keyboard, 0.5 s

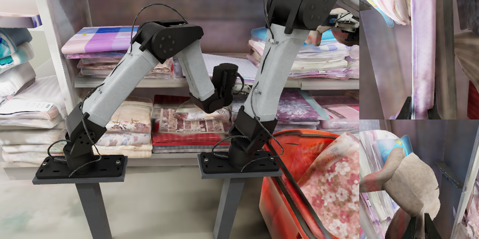R 500 96 730, -8 12 99, 1 -99 12, 12. L 187 315 799, 20 0 98, -12 99 2, 18. Camera 319, 2 54 84, 100 -3 0

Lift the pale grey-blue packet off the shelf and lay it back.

R> x12 L> s1 x18
